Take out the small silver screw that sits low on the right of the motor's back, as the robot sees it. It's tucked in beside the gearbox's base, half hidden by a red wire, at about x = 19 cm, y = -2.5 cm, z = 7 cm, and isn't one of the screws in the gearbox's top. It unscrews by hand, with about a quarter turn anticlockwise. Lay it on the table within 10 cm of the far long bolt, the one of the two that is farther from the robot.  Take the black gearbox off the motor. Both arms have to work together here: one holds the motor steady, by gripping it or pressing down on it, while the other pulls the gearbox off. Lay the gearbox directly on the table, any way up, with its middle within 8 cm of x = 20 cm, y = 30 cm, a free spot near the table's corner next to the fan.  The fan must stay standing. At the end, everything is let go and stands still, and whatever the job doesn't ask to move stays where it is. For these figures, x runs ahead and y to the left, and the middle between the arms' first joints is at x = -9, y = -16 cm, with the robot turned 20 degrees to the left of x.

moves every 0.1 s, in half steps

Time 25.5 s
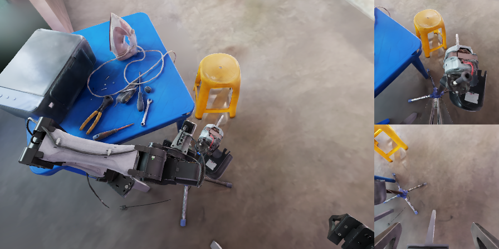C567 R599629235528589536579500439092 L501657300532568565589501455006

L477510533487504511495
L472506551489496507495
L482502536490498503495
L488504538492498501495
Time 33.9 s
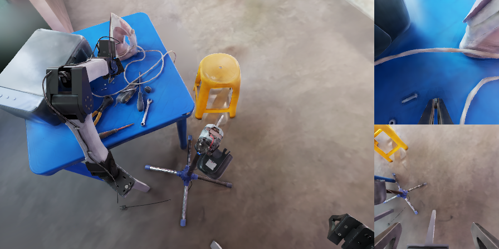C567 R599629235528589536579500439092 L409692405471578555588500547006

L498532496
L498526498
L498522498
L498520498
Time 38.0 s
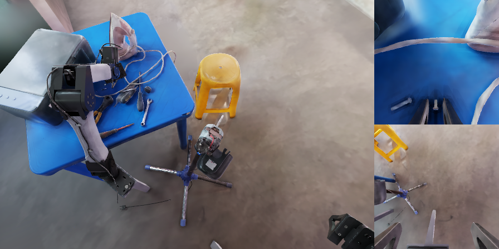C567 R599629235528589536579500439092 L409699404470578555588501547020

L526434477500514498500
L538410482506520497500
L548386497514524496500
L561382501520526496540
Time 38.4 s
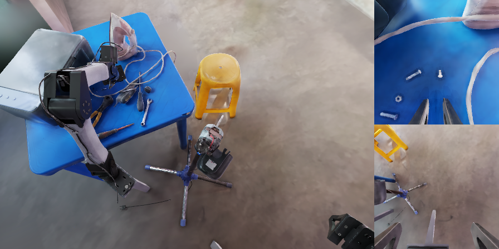C567 R599629235528589536579500439092 L413693396473582550591505540030

L568392496522526496540
L575408488520526496539
L558426498517522494519
R491504511500494500460 L560432499519520494510
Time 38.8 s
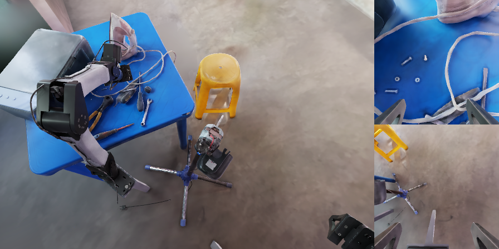C567 R599629235528589536580500439083 L422684390479582553595504530078

R480508522500488500460 L566434495519520494500
R473510531500484500460 L577434483519522494500
R479510525500486500460 L566434499521518494500
R475512533502484500460 L566432499523516493500
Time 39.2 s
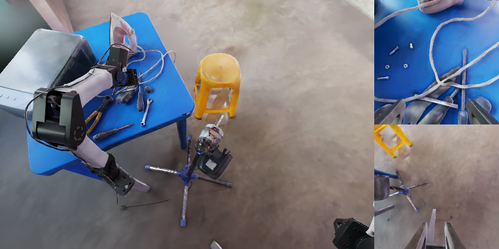C567 R595630239524590537584500446015 L432681383485582555598504520078

R468514542504478498475 L568434494523516491500
R458516555506472497494 L577434483521518492500
R471510544506478497500 L562434497523514491500
R471504545508478497500 L562434497523512491500
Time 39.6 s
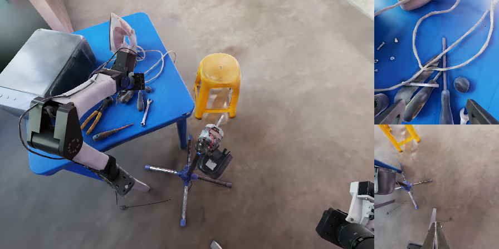C567 R589633245519590539590500456000 L441678377491582556599504509078

R465506550508476497500 L564438493521512492500
R455514561508470499500 L572436482521512492500
R465512550506476499500 L562438493521508490500
R469512550506476499500 L558436494521508490500
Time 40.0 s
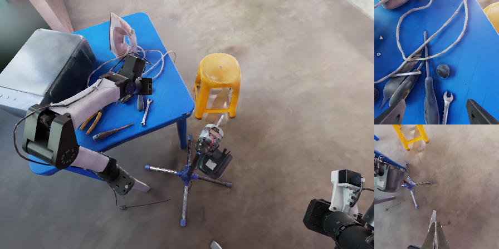C567 R583634252514589543595500468000 L451675370497582557600504499078

R466516556506472499500 L561438489521508490500
R455522567506466501500 L570434480521510490500
R466522556504474502500 L561438489521508490500
R466518556506474501500 L555440488521506488500
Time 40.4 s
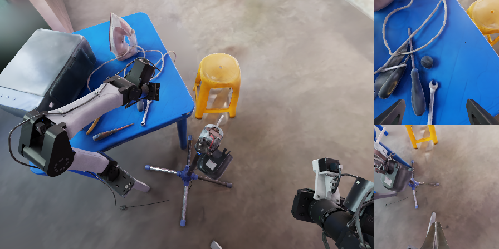C567 R577636259509589545598500481000 L460672363502582557599504490078

R462518559506472501500 L556442482521506488500
R453522566506466501500 L567438470521508488500
R464520554504472502500 L558440481521506486500
R464520556504472504500 L552442480521506486500
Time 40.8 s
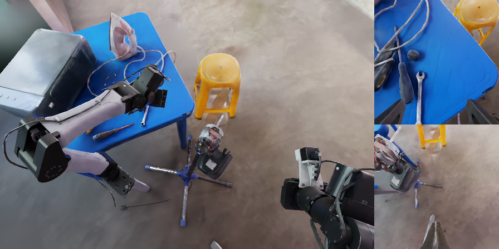C567 R571639266502589546600501494000 L468670355507581558598505482078

R458518559504470504500 L551444474521508486500
R447520568506464503500 L558444461520512484500
R442518575508462501500 L565444451524520481500
R442512579510460501500 L559446449528520479500
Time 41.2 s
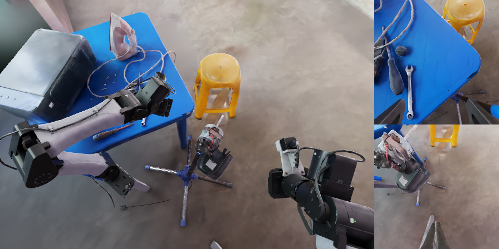C567 R563644273494589544600502510000 L475668345514580559595506470078

R446506576510462501500 L551448454528520479500
R447504580512462503500 L553446456530520477500
R444502579512462503500 L557442455531520474500
R444504575512462503500 L557444455531520472500
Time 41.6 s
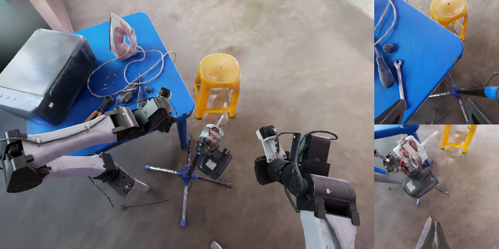C567 R555647283486589543596502527000 L479669331523576560589509455078

R442506575512460503500 L557442451529520469500
R442508573510460503500 L557440449528520467500
R440508573510460503500 L556440445526520465500
R441512571511460505500 L556442443526520465500
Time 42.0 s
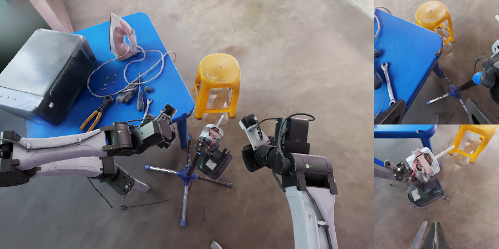C567 R547649293478588541590502543000 L483669319536571561579512440078

R443516567511460505500 L556444441524518465500
R445520563509462505500 L558446441522518463500
R450520556509464505500 L562450443522512461500
R453520549509468505500 L564456443522506459500
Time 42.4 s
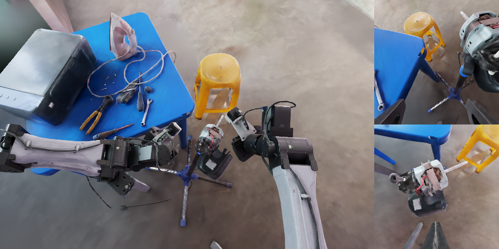C567 R541654301471588538582502557000 L487669306547565560568516429078

R458518543509470505500 L568458440522502459500
R460518541509472505500 L572468444523494457500
R460520541507472505500 L574476445523488455500
R462522538507472505500 L575480447523484453500
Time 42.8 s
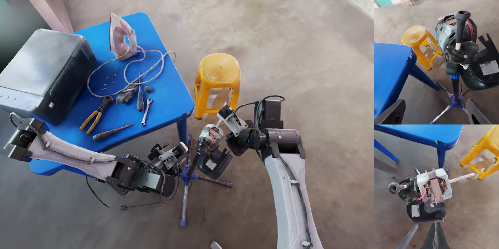C567 R537657306467587536575501566000 L494673295553554565563525427078

R469518532505478506500 L562470463515482452500
R469522528505478506500 L565466473513480450500
R469522526505478506500 L568462478512480448500
R467524526505478506500 L574466476511484451500
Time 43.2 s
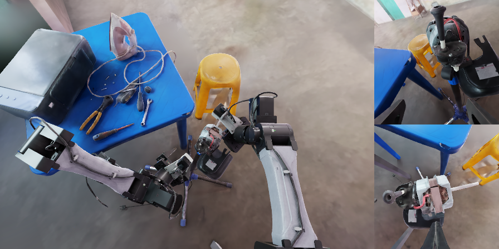C567 R534660309464587534569501572000 L498678292553543573567532433078

R467524526505478506500 L573462470509488451500
R474514521505484506500 L562450475501490452500
R476512521505484506500 L559450487499488454500
R478512521505486506500 L554452496497488458500
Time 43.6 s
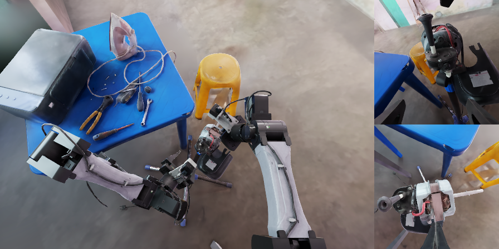C567 R532663311462587532565500576000 L502678290554535576571530436078

R476514521503486508500 L554458500500488462500
R476518517501486508500 L553460502500488464500
R476518517501486506500 L551460506500486466500
R475518515501486506500 L549460507500488466500
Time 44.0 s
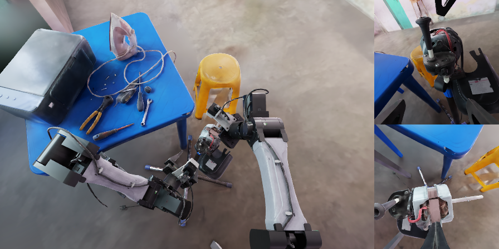C567 R531664313461586532562500578000 L505679291553531579574529439078

R475516513501486506500 L549460505500488466500
R479514506501488506500 L542460501500490468500
R482512504499490506500 L538460500499492472500
R484508502499492506500 L536458498497494472500
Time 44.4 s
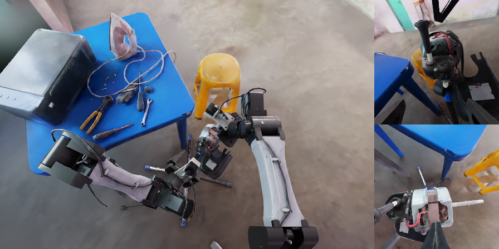C567 R530665314460586531560499580000 L507679292553529580575528441078

R484508504499492506500 L534458496497494472500
R484510502499494506500 L534460496497494474500
R484510502499494506500 L532460496497494474500
R486510500497494506500 L528466497495494476500
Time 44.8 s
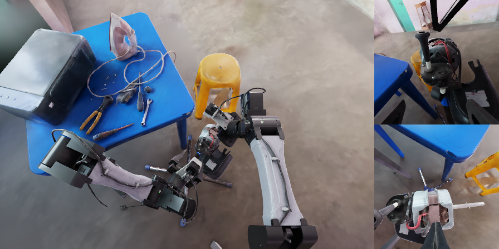C567 R529666314458586531559500581000 L509676292553526581578523442078

R490508501498496504500 L518478498496496484500
R496504500 L510490499497498490500
L504498500
R500496498
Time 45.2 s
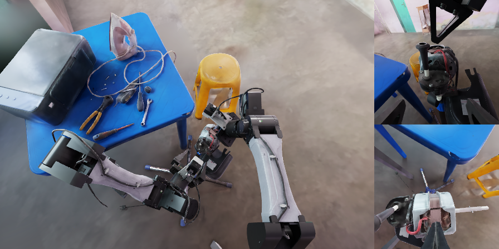C567 R528667315457585529557501582000 L511674291553524581580519442078

hold
hold
hold
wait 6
R500506498 L505506509500498502500
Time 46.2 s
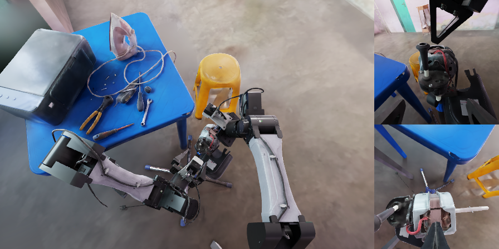C567 R528667314457585529557501582000 L511674291553524581580518443078

R502514498 L510508519
R500520498 L515508525500496502500
R500516504 L519508524500496500500
R501508508506500499500 L521510522
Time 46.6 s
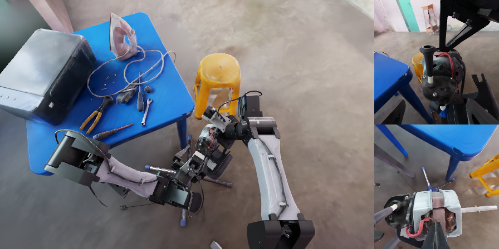C567 R528670313457586527557503582000 L512675296549523584583518447078

R501512508 L522510520498500502500
R505518508 L524508519498500502500
R507524505 L524510519498500502500
R508530503 L528510517
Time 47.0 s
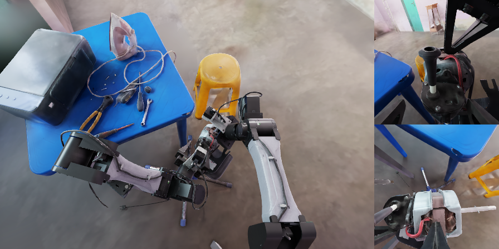C567 R528670313456585529557502582000 L514677301545522586585519451078

R508536503 L530506517496502500500
R512546501 L527502507
R516558498 L522498500496506498500
R518566496 L517498492498506500500
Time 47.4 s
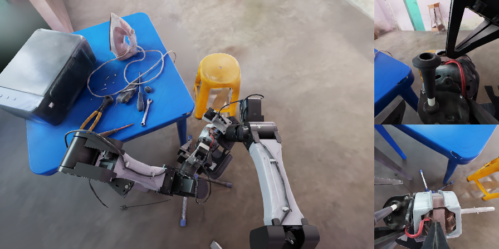C567 R528670313455583532557499582000 L515677304544523587586518452078

R517572494494502497500 L515500492498506500500
R519578492491502495500 L513500492498506502500
R521584492489502493500 L513500492498506500500
R521588490487502491500 L511500493498506500500
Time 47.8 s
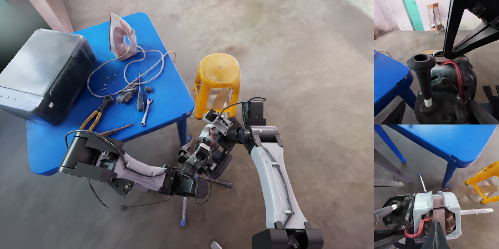C567 R528670313452580535556498583000 L516677304545523586585518451078

R523594489485504490500 L509500495
R525600487483504488500 L506500495
R527600487481504488500 L504500498
R527598487480504486500 L500502498498500500460
